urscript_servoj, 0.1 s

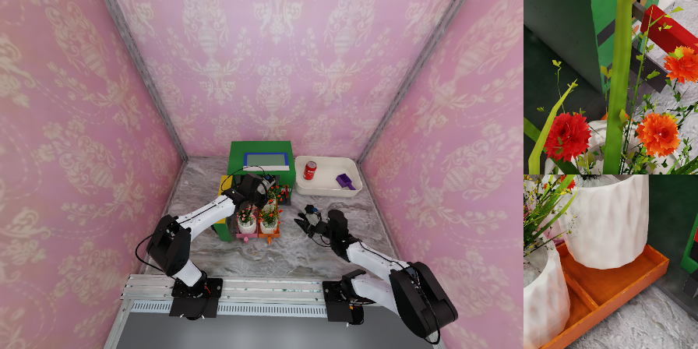R joints 20 66 16 26 -30 -13, 267 -117 123, 56 74 -37, 80 -60 -1, 31. L joints -36 93 67 -20 5 7, 356 33 162, 51 -49 -71, -70 -72 0, 20. Camera -100 40 889, 63 2 -78, 2 -100 0
servoj([0.3558, 1.1519, 0.2744, 0.4545, -0.5270, -0.2194]) # right
rq_move(171) # right
servoj([-0.6215, 1.6151, 1.1681, -0.3428, 0.0867, 0.1150]) # left
rq_move(200) # left

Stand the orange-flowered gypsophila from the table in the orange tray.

rq_move(173) # right
servoj([-0.6208, 1.6439, 1.1720, -0.3513, 0.0877, 0.1145]) # left
rq_move(210) # left
